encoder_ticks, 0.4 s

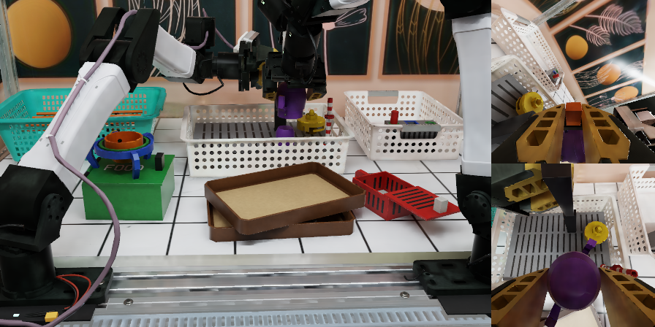R joints 38 103 83 -36 22 31, 405 -79 156, 64 1 -77, 0 -100 -2, 62. L joints -21 148 121 22 73 -60, 512 -68 188, -8 -100 -3, -43 1 91, 18. Camera -572 51 403, 93 -4 -37, -4 -100 0
2479,3222,2993,1640,2295,2400,62,1806,3732,3426,2297,2875,1363,18

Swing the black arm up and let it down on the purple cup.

2473,3269,3012,1669,2291,2390,48,1806,3732,3425,2299,2875,1363,13
